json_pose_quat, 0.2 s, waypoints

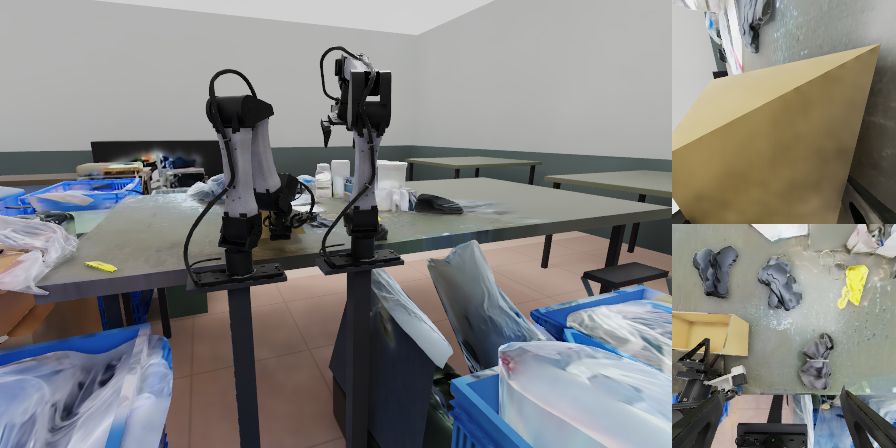R 278 -200 311, 46 2 -89, 0 -100 -3, 92. L 300 8 56, 88 -10 -46, -46 5 -89, 81. Camera -816 211 344, 91 -33 -25, -34 -94 0
{"right": {"position": [0.278, -0.200, 0.311], "rotation": [0.013, -0.972, 0.005, -0.236], "gripper": 0.092}, "left": {"position": [0.300, 0.008, 0.056], "rotation": [0.345, -0.572, 0.636, -0.387], "gripper": 0.081}}

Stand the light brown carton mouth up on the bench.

{"left": {"position": [0.303, 0.007, 0.055], "rotation": [0.352, -0.550, 0.650, -0.388], "gripper": 0.064}}
